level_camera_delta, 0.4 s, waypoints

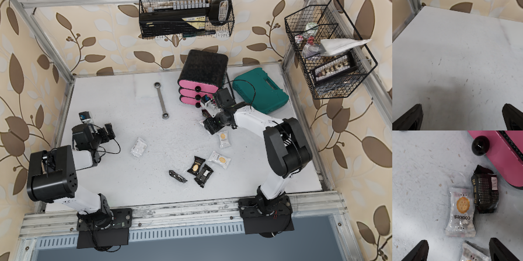R 60 886 551, -32 87 37, 76 0 65, 65. L -436 899 534, -13 52 85, 97 -11 21, 90. Camera 969, -1 87 50, 100 1 0

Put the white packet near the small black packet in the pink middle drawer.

R491556514499500500501 L500500500
